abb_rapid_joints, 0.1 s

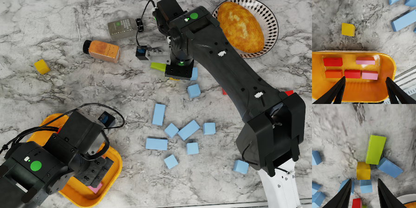R joints 27 138 127 -75 -1 -51, 432 -78 54, 6 3 -100, 98 -21 5, 47. L joints -38 77 58 -62 1 0, 197 149 107, 12 -10 -99, -61 -79 1, 76. Camera 152 -3 749, 25 -1 -97, -6 -100 0
T_ROB_R: MoveAbsJ [27.2,138.4,127.3,-74.5,-0.5,-50.6], vmax, fine, tool0;
T_ROB_R: g_MoveTo 47.4;
T_ROB_L: MoveAbsJ [-37.5,77.2,58.0,-61.6,0.6,-0.5], vmax, fine, tool0;
T_ROB_L: g_MoveTo 76.3;

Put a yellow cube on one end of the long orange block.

T_ROB_R: MoveAbsJ [27.7,140.0,128.4,-74.6,-0.1,-50.0], vmax, fine, tool0;
T_ROB_R: g_MoveTo 47.6;
T_ROB_L: g_MoveTo 76.7;
